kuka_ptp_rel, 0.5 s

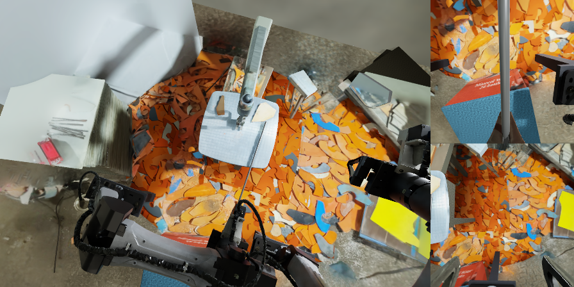R joints -12 78 99 -84 -6 -12, 279 -350 200, 46 1 -89, 2 -100 0, 93. L joints -92 123 108 -76 -8 -90, 11 -102 -6, 14 1 -99, -4 -100 -1, 4. Camera 109 -34 655, 25 8 -97, 32 -95 0

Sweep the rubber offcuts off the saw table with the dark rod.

L: PTP_REL {A1 9.35, A2 -5.70, A3 -11.94, A4 21.43, A5 3.37, A6 8.80}
L: GRIP(0.0)
